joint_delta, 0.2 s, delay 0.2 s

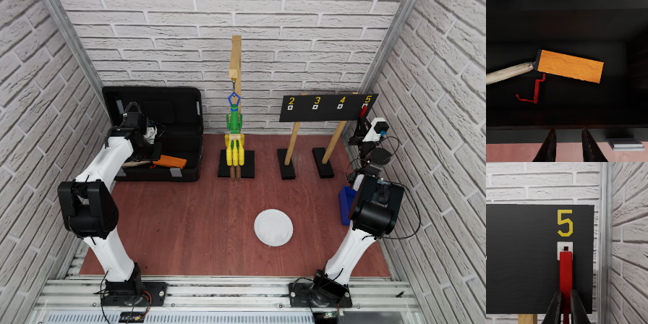R joints -27 115 68 74 -27 12, 523 -484 323, 92 5 39, 5 -100 1, 11. L joints 0 107 96 -52 0 1, 464 308 169, 45 0 -89, -1 -100 0, 26. Camera -140 -39 904, 62 -1 -79, 0 -100 1

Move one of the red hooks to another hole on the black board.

R487381505220463433489 L500500500500500500501
